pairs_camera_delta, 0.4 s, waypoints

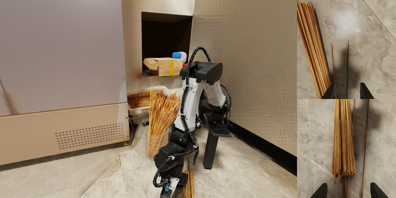R 226 358 768, -20 89 -42, -96 -9 27, 59. L 86 374 527, -14 98 12, -90 -18 40, 34. Camera 681, 0 -94 -35

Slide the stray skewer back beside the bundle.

R: position x=+0 y=+0 z=-1 rotation rx=+0.3 ry=+0.0 rz=+0.1 grip=+1 | L: position x=+10 y=-20 z=+3 rotation rx=+1.2 ry=+0.6 rz=-1.9 grip=+1
